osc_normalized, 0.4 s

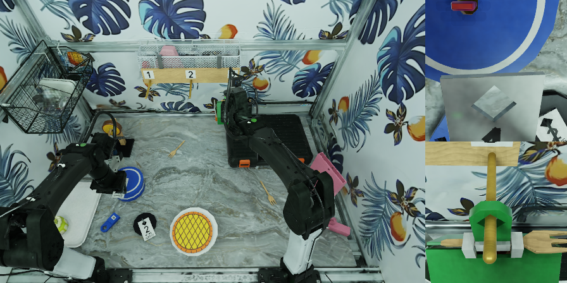R 520 -140 298, 90 -2 -44, -1 -100 2, 47. L 269 274 129, 4 -8 -100, -3 -100 8, 42. Camera -127 -58 898, 63 0 -78, -1 -100 0

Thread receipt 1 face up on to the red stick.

[0.000, 0.000, 0.000, 0.000, 0.000, 0.000, -0.03, 0.112, 0.038, -0.011, 0.001, -0.022, 0.026, 0.21]
